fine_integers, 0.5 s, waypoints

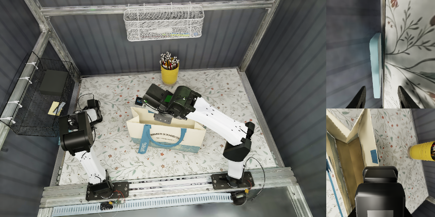R 257 20 298, 51 16 -84, 83 -34 44, 38. L 334 506 35, -1 84 -55, -3 -55 -84, 46. Camera -145 40 946, 53 -3 -85, -8 -100 -1
25688,2016,29792,23055,16801,7906,3793,33395,50622,3516,-21524,239,249,4592

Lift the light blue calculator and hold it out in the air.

24563,2513,27718,23735,18687,6492,0,34287,52891,3196,-21518,481,-138,4556
